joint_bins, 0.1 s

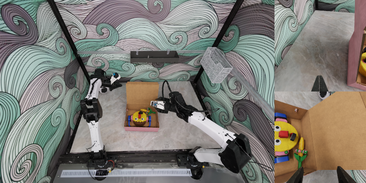R joints 30 74 56 -17 -14 -56, 322 -71 223, 57 60 -56, 78 -18 60, 53. L joints 6 131 128 -67 61 69, 509 201 219, 25 -85 -46, -97 -26 -3, 0. Camera -128 62 890, 65 0 -76, -1 -100 -1

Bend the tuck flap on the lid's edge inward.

133 133 134 127 141 126 187 128 126 123 129 128 129 0
